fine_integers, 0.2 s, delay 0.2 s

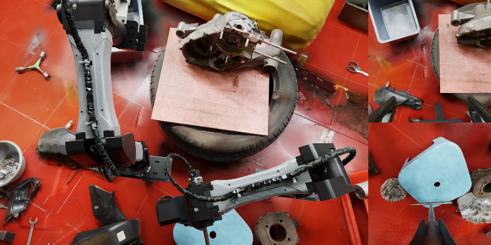R -133 28 300, -14 -11 -98, 29 -95 7, 18. L 279 290 534, 50 -1 -87, -1 -100 0, 93. Camera -142 80 1066, 36 4 -93, 12 -99 0
-13344,2822,30039,30074,4379,-2331,1795,27923,28952,53366,30298,-205,8043,9320

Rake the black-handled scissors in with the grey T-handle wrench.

-14862,3057,32611,30429,4484,-3857,1360,27918,28949,53366,30297,-204,8041,9320
